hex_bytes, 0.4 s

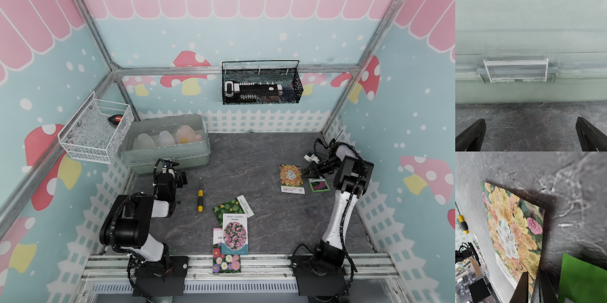R 410 865 537, -74 68 -4, 68 74 2, 11. L -267 790 509, -16 36 92, 99 1 17, 96. Camera 881, 0 78 63, 100 -1 0

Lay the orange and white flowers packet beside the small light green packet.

8008008007FF8037F7E0C800800800800800800000
